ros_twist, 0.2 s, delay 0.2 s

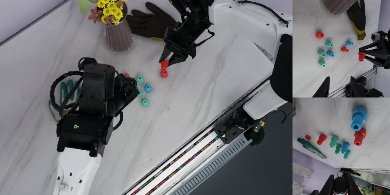R 300 -195 122, -3 63 -77, -82 -46 -34, 24. L 289 -50 191, 23 -55 -80, -2 -83 56, 36. Camera 151 -5 773, 14 -11 -98, -61 -79 0

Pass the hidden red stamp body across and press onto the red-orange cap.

right_twist: {linear: {x: 0.002, y: 0.156, z: 0.020}, angular: {x: 0.53, y: 0.46, z: -0.27}}
right_gripper: {position: 0.013}
left_twist: {linear: {x: 0.000, y: 0.000, z: 0.000}, angular: {x: 0.00, y: 0.00, z: 0.00}}
left_gripper: {position: 0.037}
